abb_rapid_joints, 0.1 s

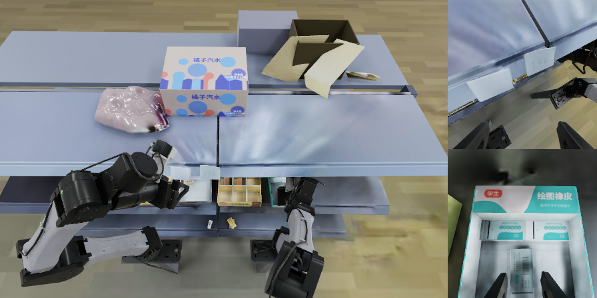R joints -24 51 12 -13 -16 -20, 229 -276 38, 66 2 -75, 3 -100 0, 35. L joints -60 52 97 -91 -8 -32, 103 105 370, 46 -50 -73, -48 -83 27, 70. Camera -169 -17 971, 54 -1 -84, 0 -100 1
T_ROB_R: MoveAbsJ [-24.2,50.6,12.2,-12.9,-16.1,-20.5], vmax, fine, tool0;
T_ROB_R: g_MoveTo 34.6;
T_ROB_L: MoveAbsJ [-60.1,52.4,96.6,-91.3,-7.8,-32.4], vmax, fine, tool0;
T_ROB_L: g_MoveTo 69.6;

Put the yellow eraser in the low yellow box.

T_ROB_R: MoveAbsJ [-28.3,40.8,13.7,-26.7,-21.6,-23.5], vmax, fine, tool0;
T_ROB_R: g_MoveTo 34.4;
T_ROB_L: MoveAbsJ [-73.6,50.6,90.0,-91.5,-12.8,-44.7], vmax, fine, tool0;
T_ROB_L: g_MoveTo 69.4;
